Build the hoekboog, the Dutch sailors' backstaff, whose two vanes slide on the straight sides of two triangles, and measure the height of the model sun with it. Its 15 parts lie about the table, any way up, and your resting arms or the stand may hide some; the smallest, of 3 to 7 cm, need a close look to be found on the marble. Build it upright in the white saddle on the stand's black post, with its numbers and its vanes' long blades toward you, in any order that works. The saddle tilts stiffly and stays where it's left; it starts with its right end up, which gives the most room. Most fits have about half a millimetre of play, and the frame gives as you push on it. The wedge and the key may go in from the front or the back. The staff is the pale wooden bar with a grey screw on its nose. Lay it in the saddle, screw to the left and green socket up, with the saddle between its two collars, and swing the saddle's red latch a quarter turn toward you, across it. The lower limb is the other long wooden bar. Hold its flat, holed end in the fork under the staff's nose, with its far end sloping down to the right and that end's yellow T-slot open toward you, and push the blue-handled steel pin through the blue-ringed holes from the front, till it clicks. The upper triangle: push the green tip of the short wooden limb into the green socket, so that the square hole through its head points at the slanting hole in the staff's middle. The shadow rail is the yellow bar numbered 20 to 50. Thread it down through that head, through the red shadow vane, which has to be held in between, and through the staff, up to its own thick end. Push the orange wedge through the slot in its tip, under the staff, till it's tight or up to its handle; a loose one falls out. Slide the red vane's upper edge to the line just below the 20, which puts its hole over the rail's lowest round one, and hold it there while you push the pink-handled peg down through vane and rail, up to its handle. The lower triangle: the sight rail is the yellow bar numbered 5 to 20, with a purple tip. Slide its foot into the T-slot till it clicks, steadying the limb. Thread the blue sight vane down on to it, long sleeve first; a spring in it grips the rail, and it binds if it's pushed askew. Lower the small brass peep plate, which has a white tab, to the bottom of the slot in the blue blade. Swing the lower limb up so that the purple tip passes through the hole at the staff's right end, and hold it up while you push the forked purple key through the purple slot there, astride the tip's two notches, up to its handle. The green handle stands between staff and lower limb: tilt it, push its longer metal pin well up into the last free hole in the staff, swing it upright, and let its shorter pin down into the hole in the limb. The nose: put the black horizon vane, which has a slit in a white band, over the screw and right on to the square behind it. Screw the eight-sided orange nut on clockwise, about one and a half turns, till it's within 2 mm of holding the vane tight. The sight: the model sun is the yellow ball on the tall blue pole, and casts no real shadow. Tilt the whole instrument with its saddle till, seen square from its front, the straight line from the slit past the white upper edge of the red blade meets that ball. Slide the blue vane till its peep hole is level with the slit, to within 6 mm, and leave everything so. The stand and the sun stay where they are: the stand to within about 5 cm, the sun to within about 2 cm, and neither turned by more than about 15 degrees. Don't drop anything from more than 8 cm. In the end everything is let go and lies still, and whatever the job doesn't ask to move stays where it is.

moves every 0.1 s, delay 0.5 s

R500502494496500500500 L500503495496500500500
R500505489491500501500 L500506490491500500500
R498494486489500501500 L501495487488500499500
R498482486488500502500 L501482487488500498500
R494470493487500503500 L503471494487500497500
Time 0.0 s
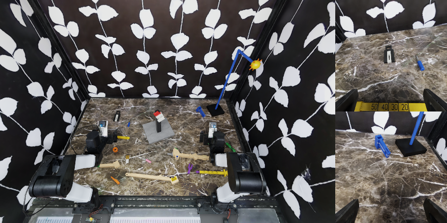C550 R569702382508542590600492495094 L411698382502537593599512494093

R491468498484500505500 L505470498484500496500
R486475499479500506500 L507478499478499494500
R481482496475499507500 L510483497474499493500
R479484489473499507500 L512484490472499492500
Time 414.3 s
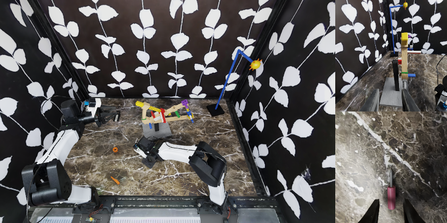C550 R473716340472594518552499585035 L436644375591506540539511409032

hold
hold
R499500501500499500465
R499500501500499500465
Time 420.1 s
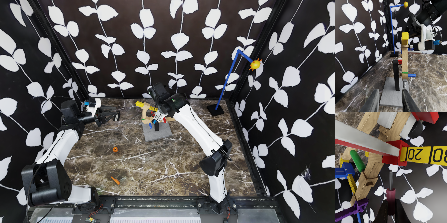C550 R502644388509566575420460545011 L436644375591507540540511409032

R501498499
hold
hold
hold
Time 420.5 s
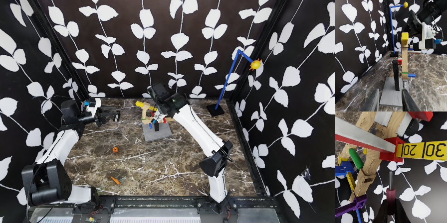C550 R502642388509564576421459545011 L436644375591507540540511409032

hold
hold
hold
hold
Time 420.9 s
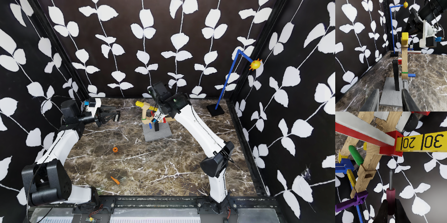C550 R503641387509563577421458544011 L436644375591507540540511409032

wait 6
R501503500501505502490
R502505499502510503490
R503507499503513504490
R505511500504515503490
R505512501502512501490
R504511502501508500490
R503507503500505500490
R502508503499503499490
R501508503499502498490
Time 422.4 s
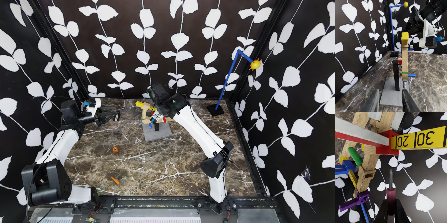C550 R503640387512562578427453549011 L436644375591507540540511409032

R501508503499502497490
R501508503499501497490
R500508502
R500504501
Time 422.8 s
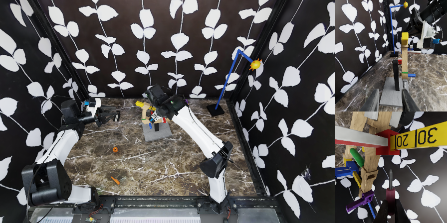C550 R504641386516560578432450553011 L436644375591507540540511409032

R500502501
hold
hold
hold
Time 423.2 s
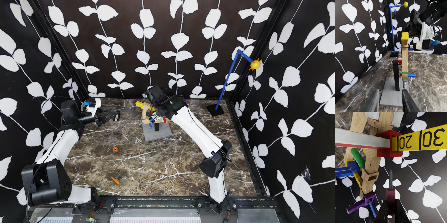C550 R504642387518560578432451554011 L436644375591507540540511409032

hold
hold
R499502500
R497505499
R497505499
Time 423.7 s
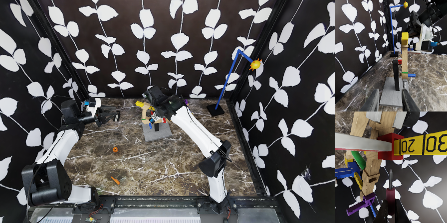C550 R504643387519560577431452554011 L436644375591507540540511409032

R495503500
R493500500
R494498500502500502490
R495499500
R496498500
R496498500
R496498500
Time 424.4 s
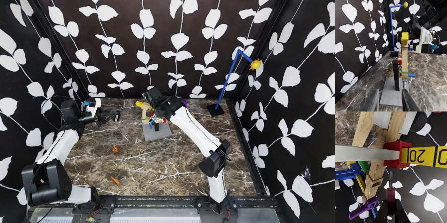C550 R504646387520561576430454555011 L436644375591507540540511409032

R496498500
R497498501
R498498501
R499498501
hold
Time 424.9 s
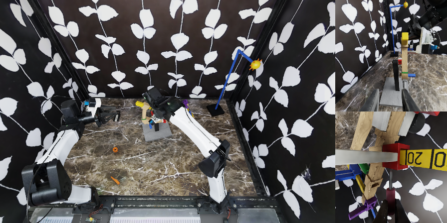C550 R503646387520561577430454555011 L436644375591507540540511409032

hold
hold
R499500500
R498501500
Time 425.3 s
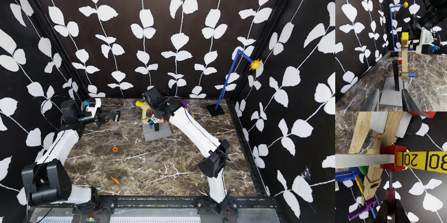C550 R503646387519561577431453555011 L436644375591507540540511409032

R497502500
R497503500
R498504500
R498504499
R498504499
R499504499
R499505499
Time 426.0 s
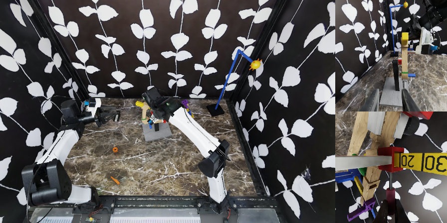C550 R502646387519560577431452554011 L436644375591507540540511409032

R499505499
R499505499
R500505499
R500505499
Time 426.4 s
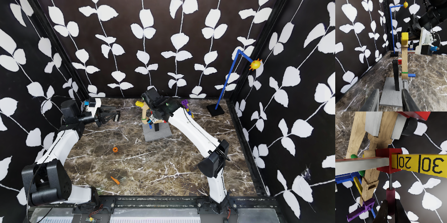C550 R501645387519560578432451554011 L436644375591507540540511409032

R499504498
R499503498
R499503498
R499503498
R499503498
